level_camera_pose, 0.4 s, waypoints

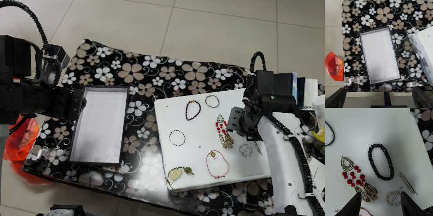R 244 652 259, 11 98 19, 94 -4 -34, 58. L -239 489 272, 10 87 48, 97 2 -23, 94. Camera 812, 0 89 45, 100 0 0
R561663315511598519594496466058 L440622318510587548597502477094

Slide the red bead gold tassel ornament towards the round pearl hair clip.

R551664323502600503600498502058
